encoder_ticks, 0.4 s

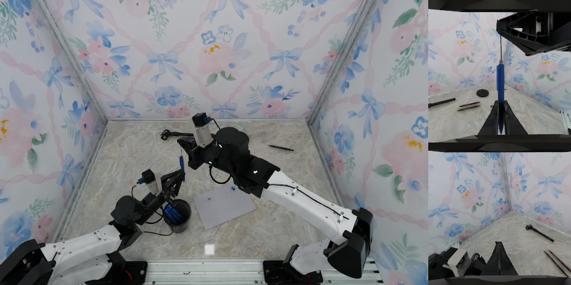R joints 51 81 79 -8 -4 12, 281 67 389, 55 82 -17, 79 -58 -22, 0. L joints -41 59 13 60 3 -12, 244 80 268, 69 -68 23, -72 -66 20, 9. Camera -126 -18 888, 63 -1 -78, -1 -100 1
2633,2972,2947,1961,2000,2182,0,1576,2717,2191,2730,2083,1913,9

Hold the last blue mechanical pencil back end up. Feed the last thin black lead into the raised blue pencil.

2632,2970,2939,1962,1999,2179,0,1576,2717,2191,2730,2083,1913,6
